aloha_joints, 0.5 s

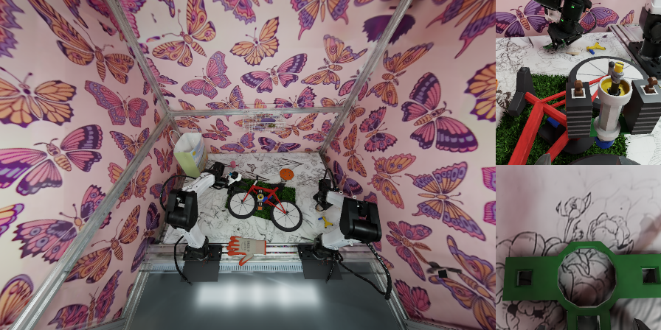R joints -12 90 39 -19 20 41, 278 -425 18, 24 -39 -89, -85 -53 1, 51. L joints -12 100 68 -48 75 78, 285 79 199, -14 -96 -25, -99 15 0, 41. Camera -116 49 883, 64 1 -77, 0 -100 -2
[-0.214, 1.738, 1.194, -0.843, 1.302, 1.366, 0.44, -0.210, 1.568, 0.676, -0.337, 0.348, 0.716, 0.55]

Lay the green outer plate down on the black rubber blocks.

[-0.214, 1.738, 1.194, -0.843, 1.302, 1.366, 0.43, -0.215, 1.577, 0.673, -0.314, 0.346, 0.710, 0.56]
